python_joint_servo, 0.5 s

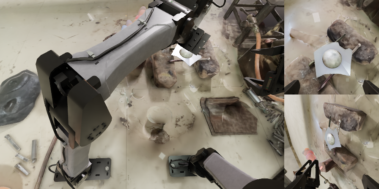R joints -49 72 72 -59 -44 39, 278 -346 254, 76 20 -62, -61 -14 -78, 83. L joints -43 121 118 -39 0 -1, 432 -187 221, 54 -49 -68, -67 -74 -1, 90. Camera 54 1 555, 41 -3 -91, -3 -100 2
right.servo_j([-0.859, 1.265, 1.249, -1.035, -0.764, 0.680])
right.gripper.move(0.083)
left.servo_j([-0.750, 2.119, 2.065, -0.688, -0.002, -0.013])
left.gripper.move(0.090)

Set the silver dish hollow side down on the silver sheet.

finish()
